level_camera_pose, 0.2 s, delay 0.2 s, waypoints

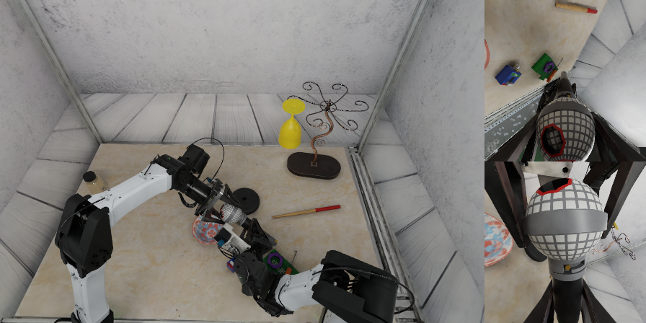R 23 740 400, 0 10 99, 59 -81 8, 31. L -37 700 416, 80 51 -33, 60 -72 34, 64. Camera 895, 0 75 66, 100 1 0
R506685350500510599559419508031 L491675354580551467560428534064

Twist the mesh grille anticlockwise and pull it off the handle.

R505685350500510600560420508017 L489674355579552469561430537054
